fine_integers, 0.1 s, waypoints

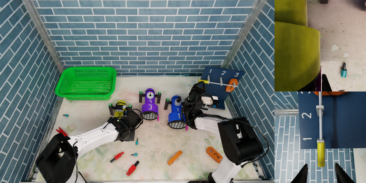R 468 -308 215, 83 -55 -1, 0 0 -100, 48. L 254 106 67, 34 -2 -94, -8 -100 -1, 9. Camera -106 45 886, 63 0 -78, -1 -100 0
46764,-30787,21499,-8773,16301,-16214,4824,25385,10577,6672,30889,-1313,5456,946

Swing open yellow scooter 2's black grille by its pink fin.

46762,-30801,21557,-8882,16289,-16174,4675,24987,10579,6683,30771,-1776,5448,0
